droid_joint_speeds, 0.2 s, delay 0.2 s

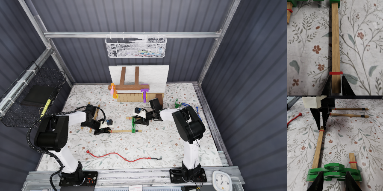R joints 24 112 59 1 -53 -46, 332 -7 70, 1 88 -47, 100 -1 1, 34. L joints -4 103 52 -36 39 85, 280 178 20, -2 -62 -78, -100 1 1, 14. Camera -131 -53 891, 64 -2 -77, -2 -100 0

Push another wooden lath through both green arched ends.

[0.00, 0.00, 0.00, 0.00, 0.00, 0.00, 1.00, -0.10, -0.01, -0.01, 0.09, -0.01, -0.13, 0.87]
